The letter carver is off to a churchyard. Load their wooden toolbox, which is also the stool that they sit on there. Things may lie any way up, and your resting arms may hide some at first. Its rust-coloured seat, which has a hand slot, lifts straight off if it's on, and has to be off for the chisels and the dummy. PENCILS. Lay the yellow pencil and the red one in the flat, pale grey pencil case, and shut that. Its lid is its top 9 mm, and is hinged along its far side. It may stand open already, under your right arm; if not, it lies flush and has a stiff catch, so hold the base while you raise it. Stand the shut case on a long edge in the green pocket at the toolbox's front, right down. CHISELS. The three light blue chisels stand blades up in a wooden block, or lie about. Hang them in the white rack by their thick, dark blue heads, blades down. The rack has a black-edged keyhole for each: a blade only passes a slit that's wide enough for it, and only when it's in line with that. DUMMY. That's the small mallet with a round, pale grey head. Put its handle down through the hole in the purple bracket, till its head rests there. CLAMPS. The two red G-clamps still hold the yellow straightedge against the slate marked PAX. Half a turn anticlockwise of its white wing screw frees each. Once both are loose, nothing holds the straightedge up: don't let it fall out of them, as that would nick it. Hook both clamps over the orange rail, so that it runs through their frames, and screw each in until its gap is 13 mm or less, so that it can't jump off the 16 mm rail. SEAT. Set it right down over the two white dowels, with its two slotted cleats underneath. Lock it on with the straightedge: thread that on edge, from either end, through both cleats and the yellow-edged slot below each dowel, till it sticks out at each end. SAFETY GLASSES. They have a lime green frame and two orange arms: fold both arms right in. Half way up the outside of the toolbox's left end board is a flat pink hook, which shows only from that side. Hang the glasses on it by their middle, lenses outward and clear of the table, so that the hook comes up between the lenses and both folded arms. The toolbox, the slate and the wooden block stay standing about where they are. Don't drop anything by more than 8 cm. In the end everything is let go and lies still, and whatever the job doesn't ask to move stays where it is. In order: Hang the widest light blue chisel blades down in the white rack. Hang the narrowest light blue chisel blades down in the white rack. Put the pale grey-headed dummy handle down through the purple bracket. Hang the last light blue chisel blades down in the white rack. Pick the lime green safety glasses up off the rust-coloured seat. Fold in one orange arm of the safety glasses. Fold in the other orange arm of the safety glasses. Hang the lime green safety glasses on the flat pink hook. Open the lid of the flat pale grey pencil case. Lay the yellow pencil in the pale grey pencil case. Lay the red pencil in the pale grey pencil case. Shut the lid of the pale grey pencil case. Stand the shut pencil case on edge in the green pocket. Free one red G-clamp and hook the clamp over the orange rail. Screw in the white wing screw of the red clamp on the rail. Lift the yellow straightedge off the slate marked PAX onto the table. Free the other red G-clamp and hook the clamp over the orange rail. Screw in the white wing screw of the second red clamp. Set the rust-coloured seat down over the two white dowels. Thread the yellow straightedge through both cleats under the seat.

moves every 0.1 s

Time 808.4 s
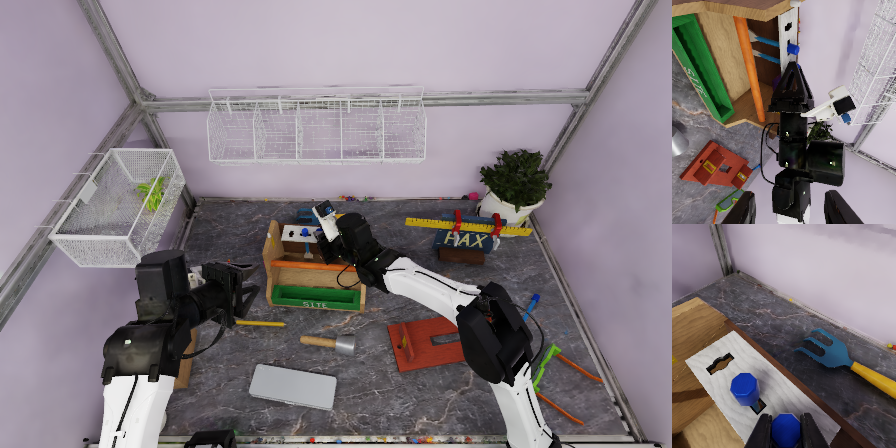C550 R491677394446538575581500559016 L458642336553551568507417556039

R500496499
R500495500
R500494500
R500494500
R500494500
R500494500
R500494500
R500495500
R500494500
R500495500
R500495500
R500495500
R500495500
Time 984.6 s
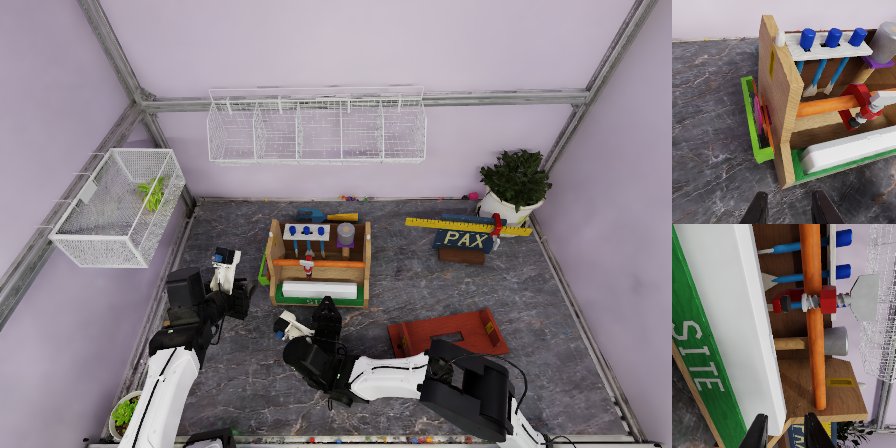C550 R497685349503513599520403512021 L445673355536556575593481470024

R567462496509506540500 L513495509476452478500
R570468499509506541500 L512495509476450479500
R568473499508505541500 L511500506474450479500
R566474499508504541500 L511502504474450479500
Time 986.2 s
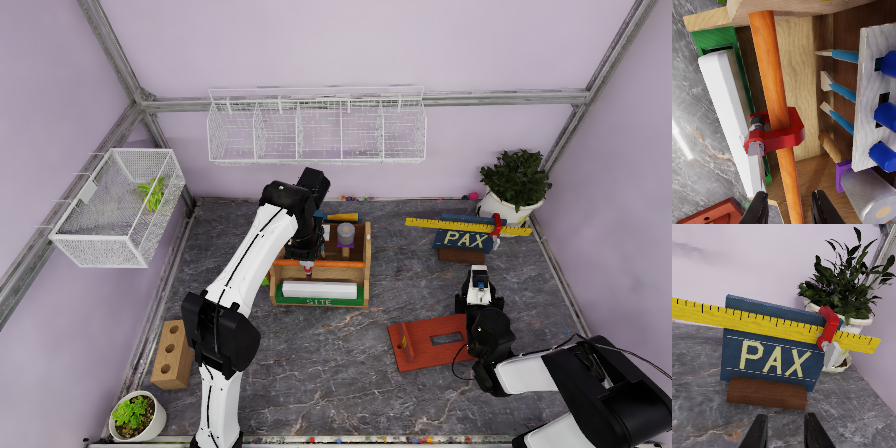C550 R590682361524500597595480476021 L481668369508597521518477596024

R544504522507492521500 L490508479485497503500
R537501531507491517500 L492506481489498504500
R530495542508491514500 L494505486492498503500
R514491539508491509500 L494507489493498503500
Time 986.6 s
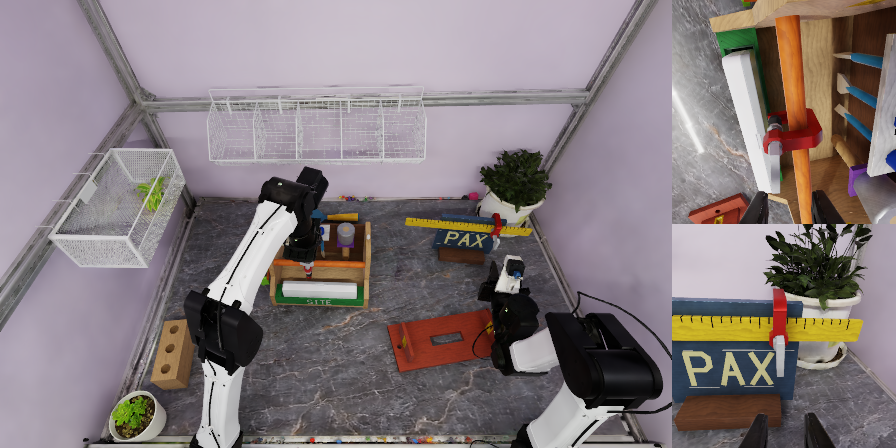C550 R608687371525501597597497475021 L480668366508598516517483597024

R503492530506491505500 L495508490493498503500
R495494514503493502500 L496507492494499503500
R494494505502494500500 L497505495496499502500
R495495501502496500500 L498501497
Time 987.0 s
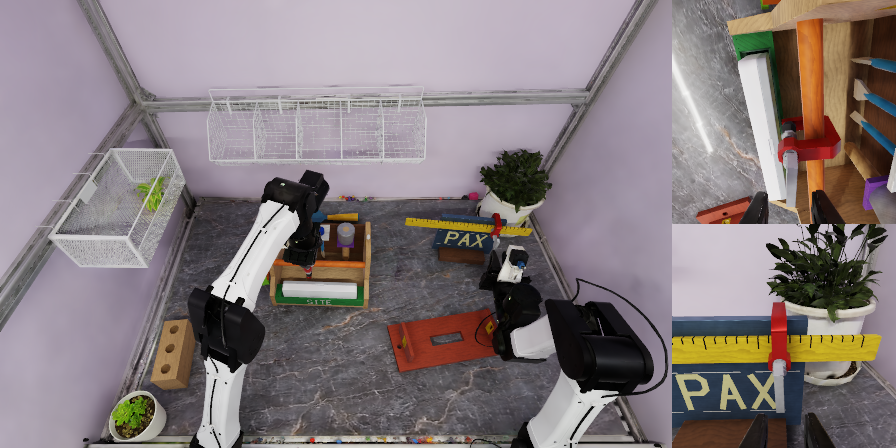C550 R608686377520499598598501480021 L479670364505599510516489598024

R497496499501497500500 L498498499
R498496499 L499498500
R499496499 L499498500
R499496499 L499498501
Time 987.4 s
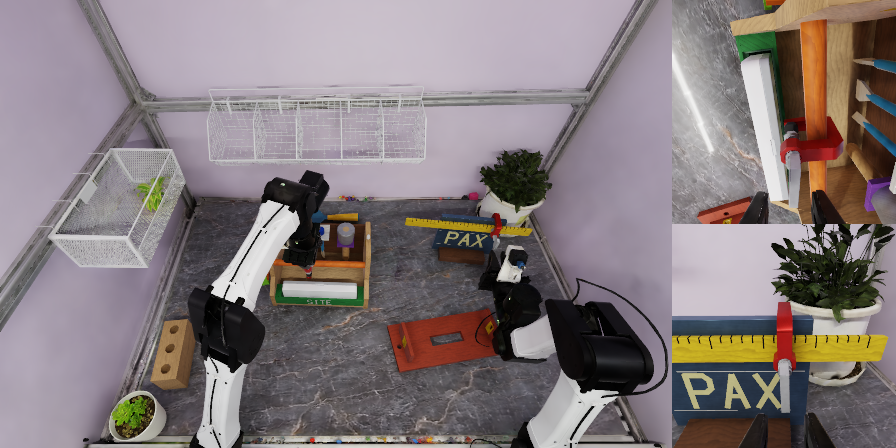C550 R607686377518499598598502482021 L479670364505599510516489598024

R500496499 L499498501
R500496499 L499498500
R500496499 L499498500
R500496499 L499498500
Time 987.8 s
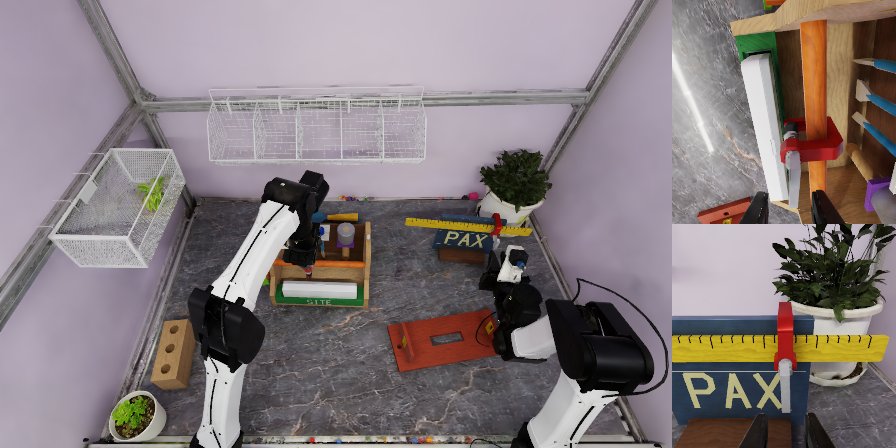C550 R607686377518499598598502482021 L479670364505599510516489598024

R500496499 L499498500
R500497499 L499498500
hold
hold
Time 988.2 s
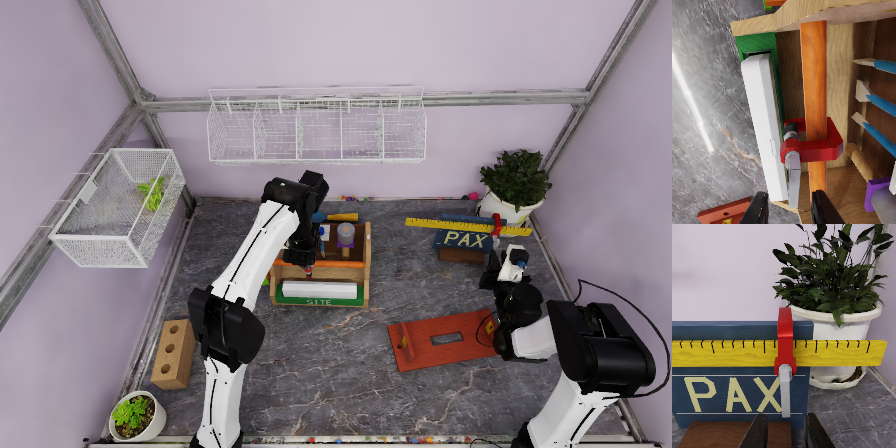C550 R607685377518498598598502482021 L479670364505599510516489598024

hold
hold
L500498500
hold
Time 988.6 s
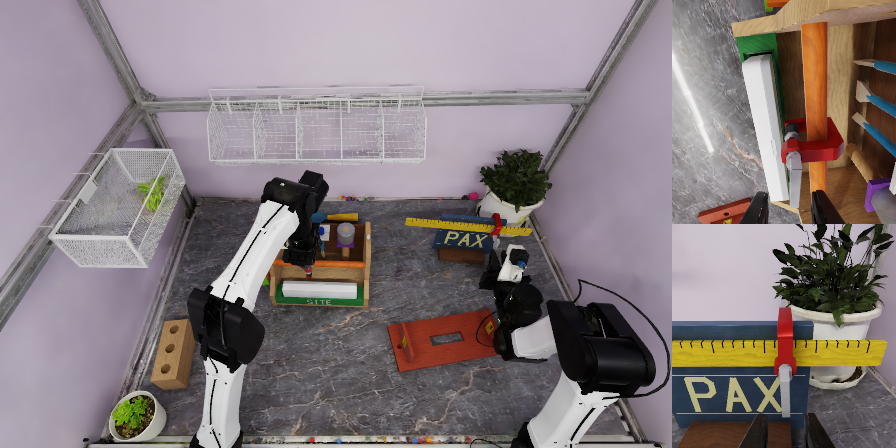C550 R607685377518498598598502482021 L479670364505599510516489598024

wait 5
L501503502
L501506502
L501509503500501501500
L500511502
L501511503
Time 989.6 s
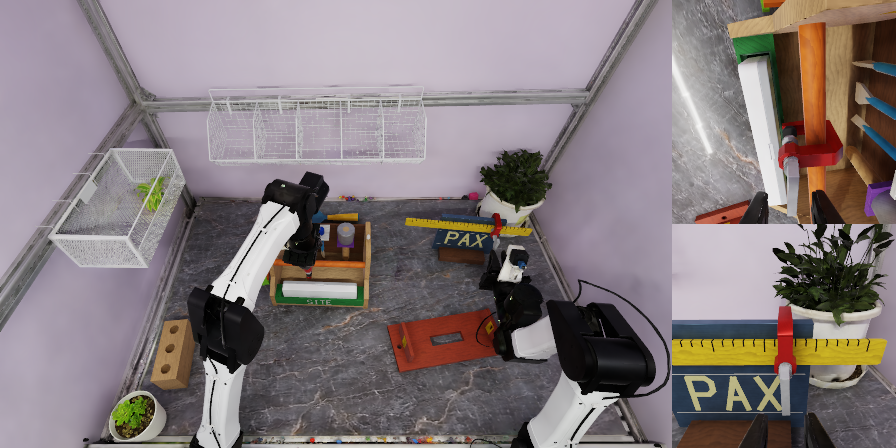C550 R607685377518498598598502482021 L479672365504599510516489598024

L501513503
L501510503
L501507502
L500505501
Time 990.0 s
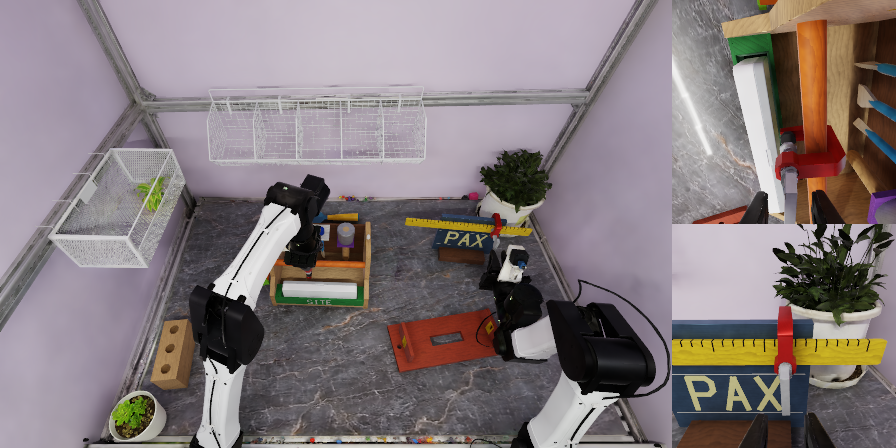C550 R607685377518498598598502482021 L479674365504599511516489598024

L500504500
L500504499
L500502499
hold
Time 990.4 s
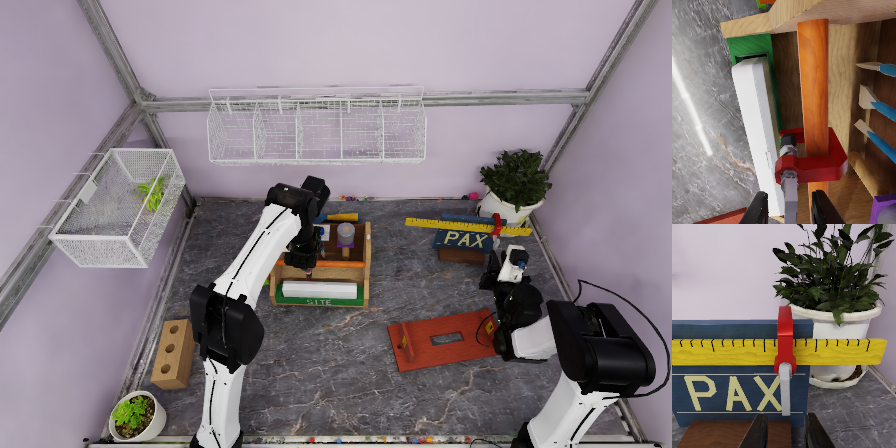C550 R607685377518498598598502482021 L479675365504599510516489598024

L500500500500501500475
L500500499500501500475
L500500499500500500491
L500500500500500500495
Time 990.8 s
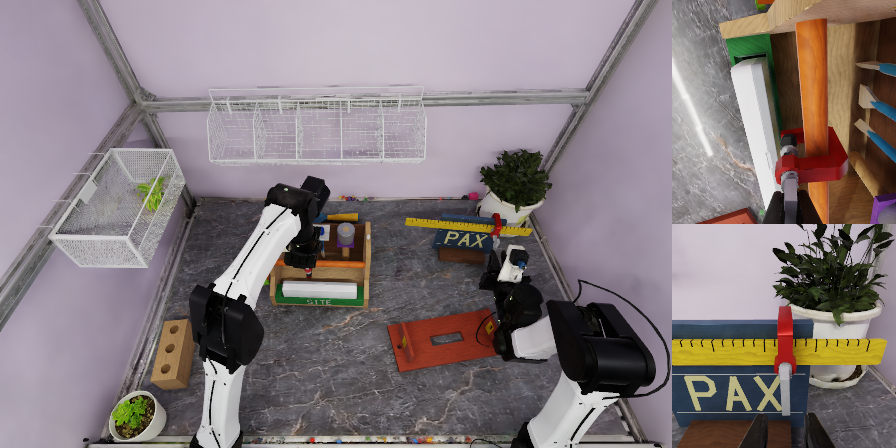C550 R607685377518498598598502482021 L479675365504599510517489598005

L500500500500500500495
L500500500500500500495
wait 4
L500499501500520503495
L500499502501539505495
L500499504501556507495
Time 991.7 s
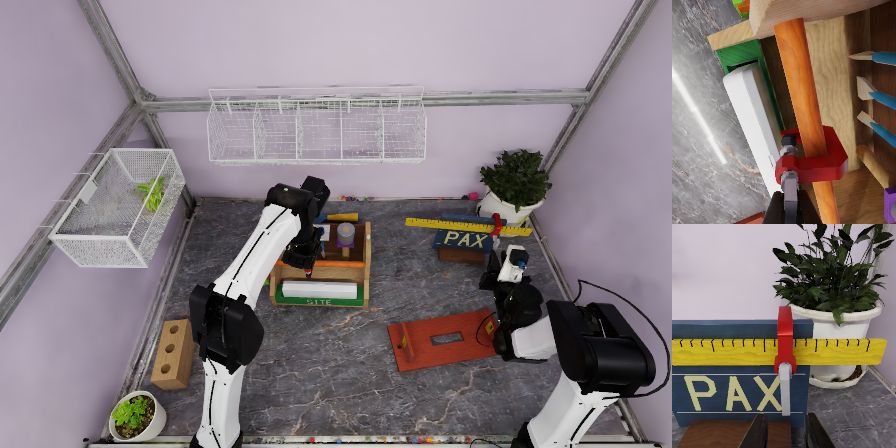C550 R607685377518498598598502482021 L478675366503599510536489593005

L501499505501564507495
L502499504500569508495
L502502502500571508495
L502504501499572509495
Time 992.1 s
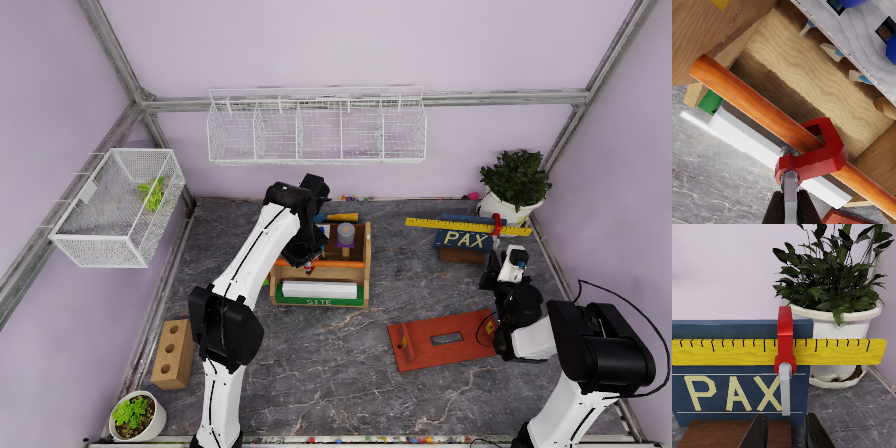C550 R607685377518498598598502482021 L477673368503599511585492552005

L502506502499573509495
L502506501499573509495
L502506501499573509495
L502506501498554507495
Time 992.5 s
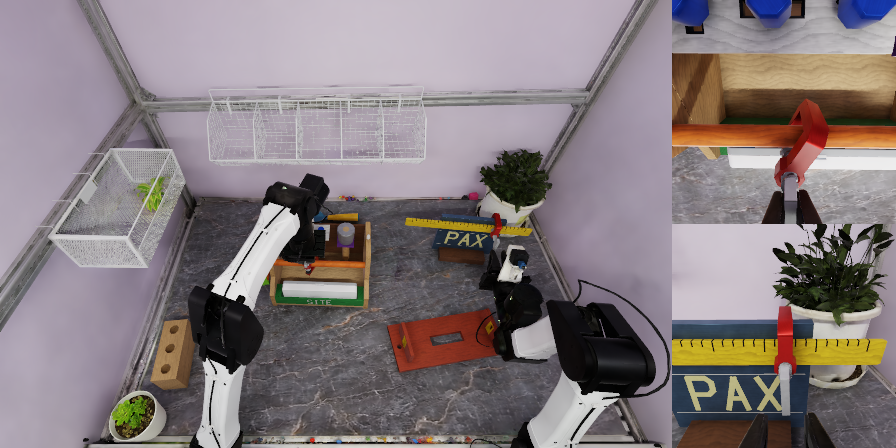C550 R607685377518498598598502482021 L476673370501600510599500488005

L502506501498534504495
L503506501498518502495
L503506501498509500495
L503506501498505500495
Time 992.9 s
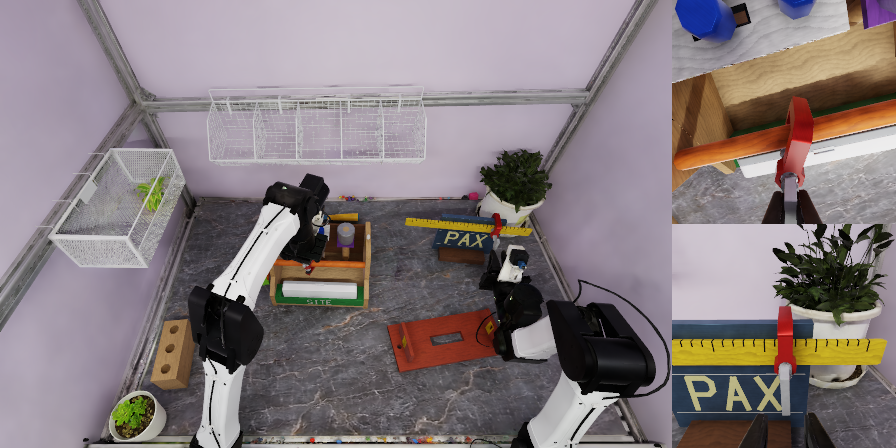C550 R607685377518498598598502482021 L476673370501600510595502468005

L503506501498503500495
L503506501
L503506501
L502506501
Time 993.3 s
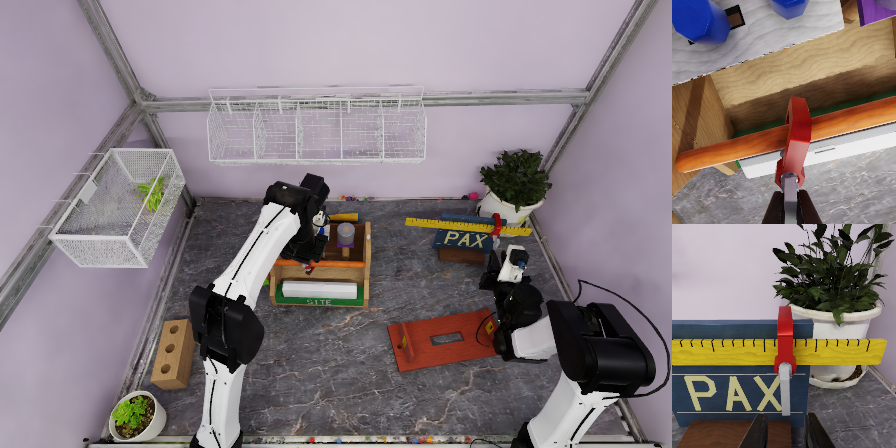C550 R607685377518498598598502482021 L476673370501600509594503465005

L502506501
L501505501
L501504501
hold
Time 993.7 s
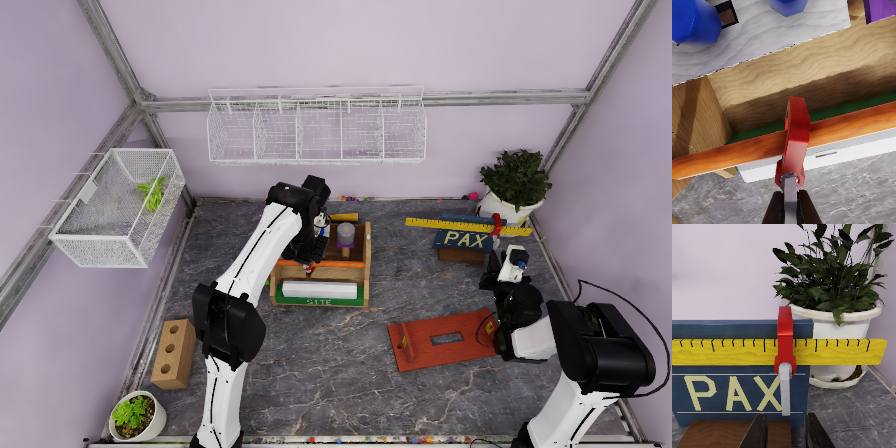C550 R607685377518498598598502482021 L477675371500600508594503465005

L501498500
L501498500
L501498500
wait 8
L500499500500499499539
L500499500500500499539
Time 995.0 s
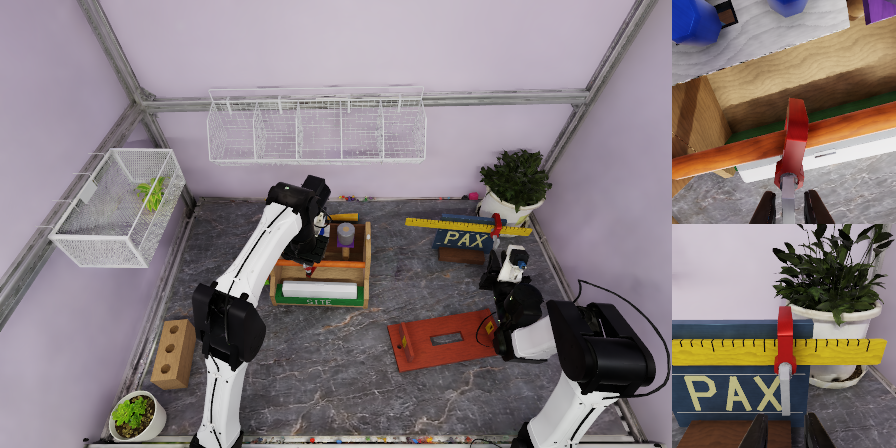C550 R607685377518498598598502482021 L477675371501600508594502466029

L500499500500500500527
hold
hold
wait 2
L503486497502498498500
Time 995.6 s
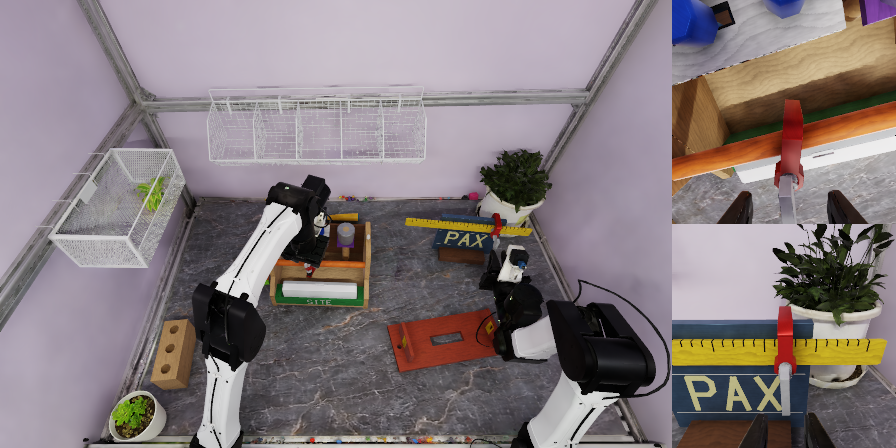C550 R607685377518498598598502482021 L477675370501600508594502466043

L507474494504496495500
L516466489508489486500
L523462485512484478500
L540467482515480472500
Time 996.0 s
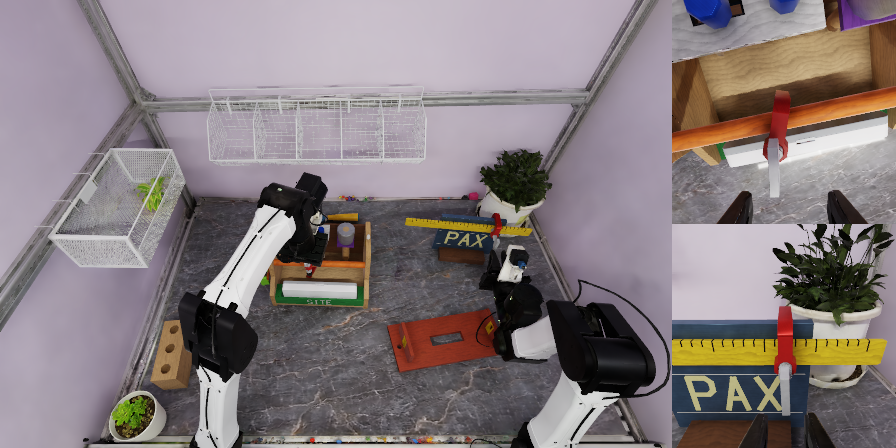C550 R607685377518498598598502482021 L479668366510599514597493476043

L554474487518478469500
L569484494519477467500
L575490498519475466500
L576488502519474465500
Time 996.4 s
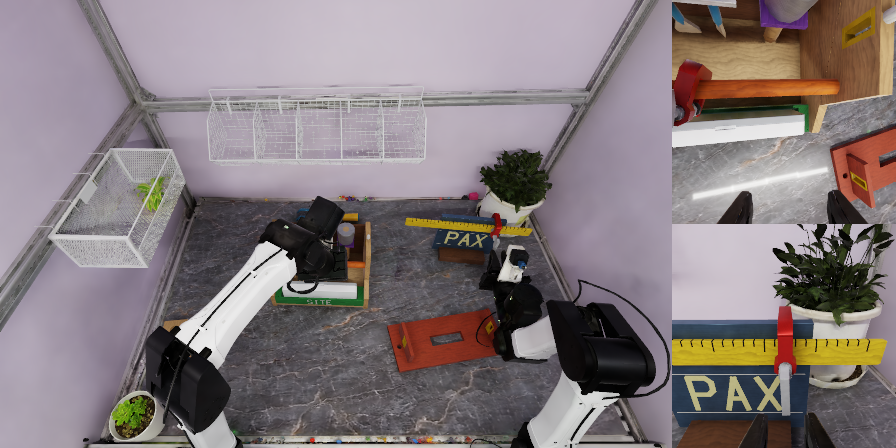C550 R607685377518498598598502482021 L496667355531590530595469493043

L575482505521472464500
L572477508522470464500
L569476509522469463500
L565477515522468463500
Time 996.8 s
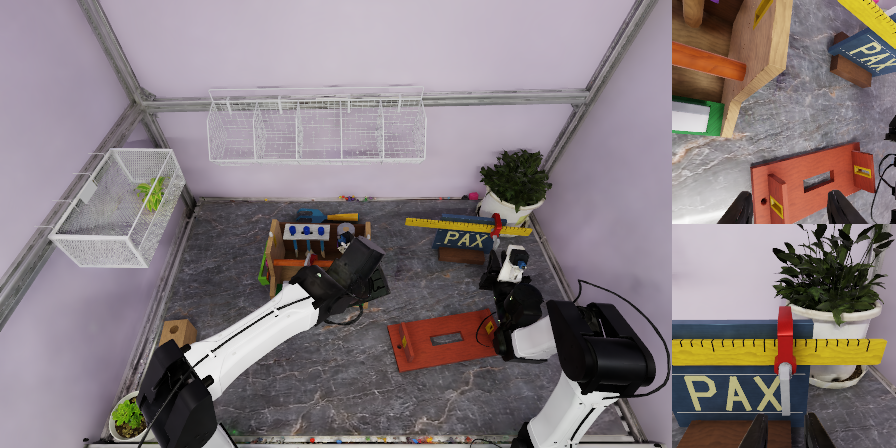C550 R607685377518498598598502482021 L519669349546574549583444506043

L561479519522468462500
L558483528522467462500
L556494533521467463500
L552505538520468464500
